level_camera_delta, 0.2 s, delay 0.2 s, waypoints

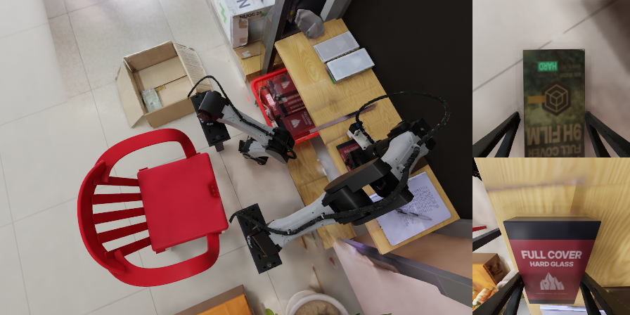R 431 762 152, -4 100 -1, 93 4 38, 74. L 93 1205 319, 18 88 43, 97 -9 -22, 93. Camera 1232, 0 98 20, 100 0 0

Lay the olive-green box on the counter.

R506510498499500498494 L510504496499500502500
